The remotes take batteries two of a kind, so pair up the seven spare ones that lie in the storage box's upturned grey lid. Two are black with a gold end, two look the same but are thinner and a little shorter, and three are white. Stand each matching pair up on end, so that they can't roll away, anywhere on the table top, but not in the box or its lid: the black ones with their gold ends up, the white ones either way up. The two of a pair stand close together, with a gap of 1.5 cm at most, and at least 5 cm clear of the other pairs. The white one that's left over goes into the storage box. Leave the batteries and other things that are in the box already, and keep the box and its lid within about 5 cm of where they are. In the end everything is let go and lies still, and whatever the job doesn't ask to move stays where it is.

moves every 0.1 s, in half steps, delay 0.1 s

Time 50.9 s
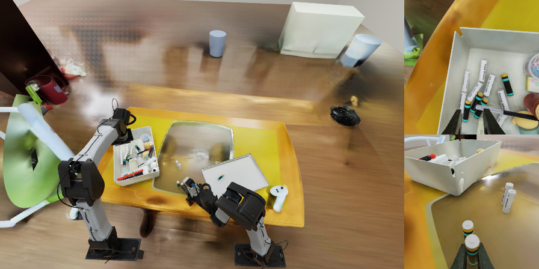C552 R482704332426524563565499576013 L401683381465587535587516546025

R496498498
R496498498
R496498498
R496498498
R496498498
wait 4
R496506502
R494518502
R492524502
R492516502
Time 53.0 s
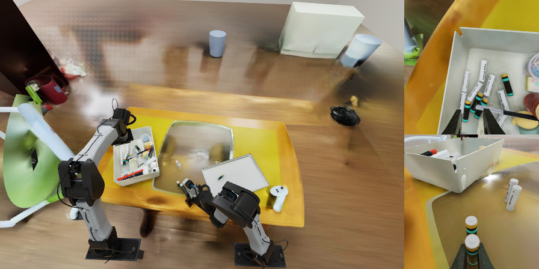C552 R480707331425523562564499577013 L401683381465587535587516546025

hold
hold
hold
R500502500500502500540
R500502500500502500540
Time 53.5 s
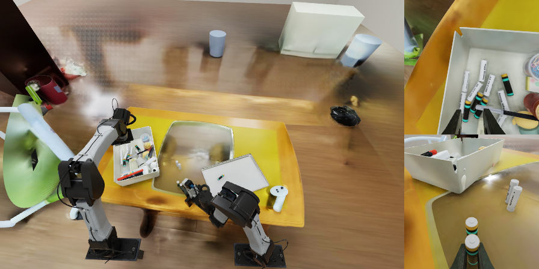C552 R480707331425523562564499577025 L401683381465587535587516546025

R502502502500502500529
R502498504
R502496506
R502496506
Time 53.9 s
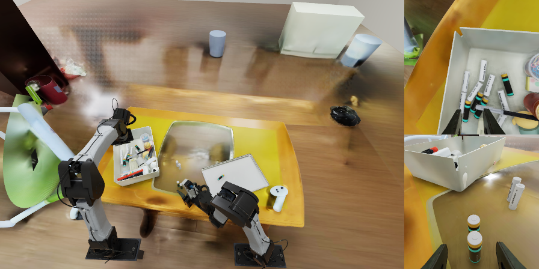C552 R480708331425524562564499577053 L401683381465587535587516546025

R502496506
R502496506
R506472502
R510448499
R512418497500504504500
R516396497502506508500
R547404507484520509500
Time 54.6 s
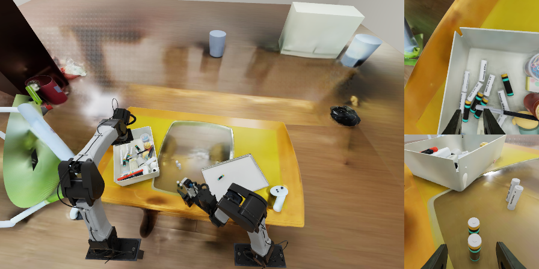C552 R481702330426528561564498577053 L401683381465587535587516546025

R577416516466532508500
R604434532451548511500
R619446551443562515500
R612462558439570518500
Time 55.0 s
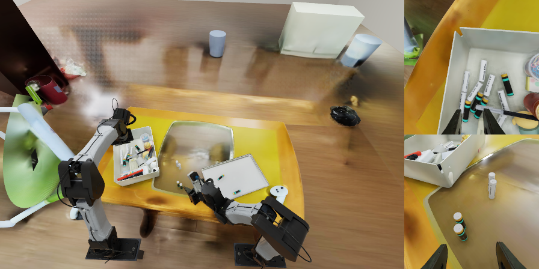C552 R496698331442552562577512562053 L401683381465587535587516546025

R598460558439572522500
R585458555439574522500
R579460553439574520500
R569462550441572519500
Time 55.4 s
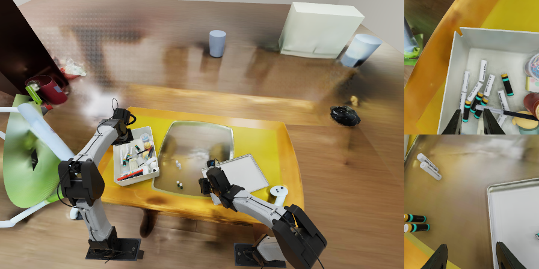C552 R513698337467577554594526520053 L401683381465587535587516546025

R563474546439572518500
R560492539435570516474
R556496537433570514474
R550498537435570514487
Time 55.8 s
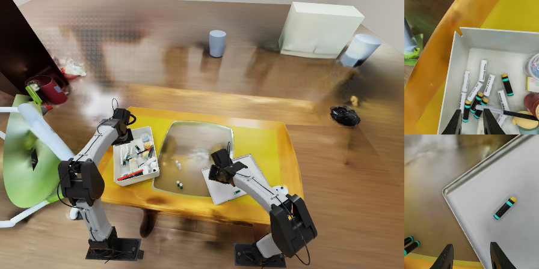C552 R526697342483595527593524474028 L401683381465587535587516546025

R546500535435570512500
R536506530443564511500
R528512528450558509500
R515516519460548508500
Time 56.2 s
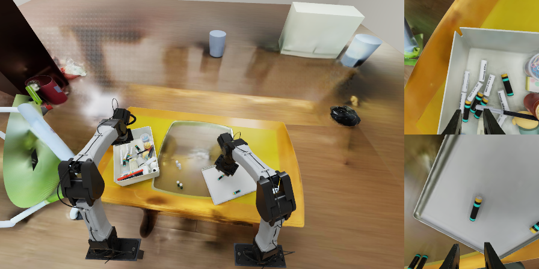C552 R534699346488599496579507439028 L401683381465587535587516546025

R509518514468542506500
R505524510480530505500
R502530508492520504500
R502524506498512504500
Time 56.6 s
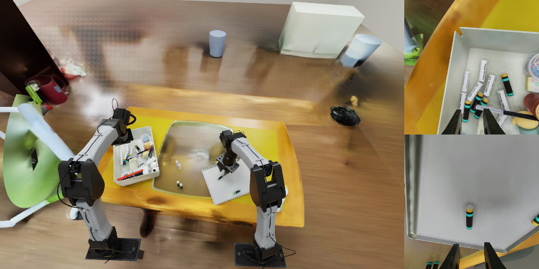C552 R535704347485598484569498428028 L401683381465587535587516546025

R504520502498510504500
R508518492494508502500
R510516491494508500500
R510514493494506500500
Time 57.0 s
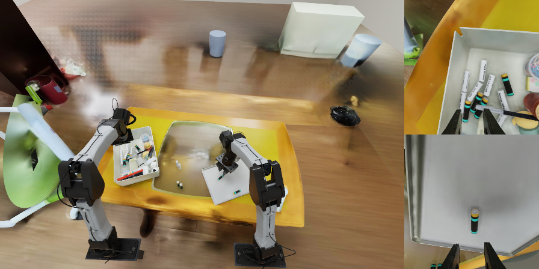C552 R534705348484598485568500427028 L401683381465587535587516546025

R510512493496506500500
R510512493496506500500
R510510493496506500500
R510510493496506500500
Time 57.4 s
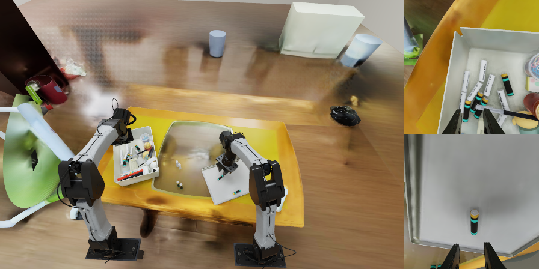C552 R534706348484598485568500427028 L401683381465587535587516546025

R510510493496506500500
R510510493496506500500
R510510493496506500500
R510510493496506500500
R508506496496506500500
R506502498
hold
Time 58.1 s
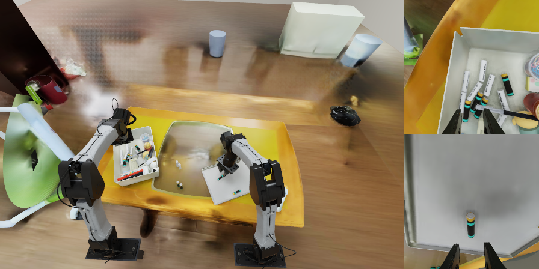C552 R535707348484597484566499425028 L401683381465587535587516546025

hold
hold
R500518498
R496550498
R496562496
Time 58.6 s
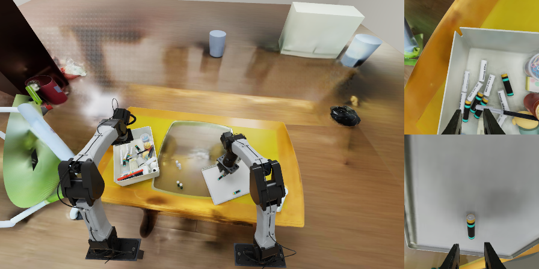C552 R535709349483598486566500425028 L401683381465587535587516546025

R497546490
R498520492
R496500500
R496498502
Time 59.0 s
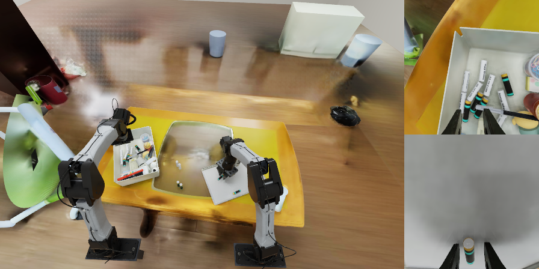C552 R535715347484597483566498424028 L401683381465587535587516546025

R496500502
R496498502
R496498502
R496500502
R496498502
R496498500
R496498502
R496498502
R496498502
R496500502
R496498502
R496498502
R496498502
R496498502
R496498502
R496500502
R496500500
R496498502
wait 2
R498498502502500500473
R498500502502500500473
R500498500500500500491
R500498498500500500492
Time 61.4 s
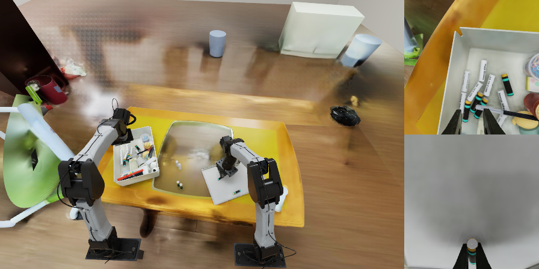C552 R535715348483597484565499424010 L401683381465587535587516546025

R500498498500498500491
R498472504504498500491
R497444510506498502491
R495430514518490505491
R493420524535480508491
R482408541557462509491
R475402552573448508491
